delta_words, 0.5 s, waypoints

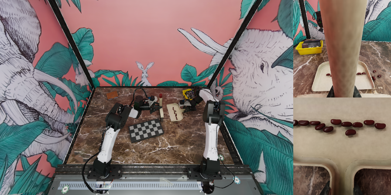R 328 848 572, -50 86 -10, -12 5 99, 25. L 113 757 552, 100 5 9, 9 -3 -100, 20. Camera 874, 0 76 65, 100 0 0

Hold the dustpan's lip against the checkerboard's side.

R right 4 down 6 away 6 tipaway 2 close 25 L up 6 away 4 tipaway 2 tipright 1 close 20
